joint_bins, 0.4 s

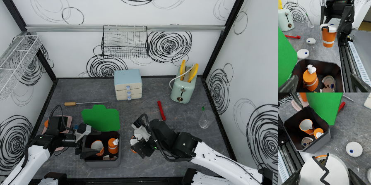R joints 55 55 51 -42 -4 10, 152 -61 204, 34 62 -71, 77 -61 -16, 74. L joints -7 53 35 -40 70 49, 160 126 196, 5 -96 -28, -99 -9 11, 89. Camera -132 -48 895, 63 -2 -77, -2 -100 1

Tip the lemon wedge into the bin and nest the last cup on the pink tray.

113 115 138 127 118 174 169 103 116 98 234 117 44 254
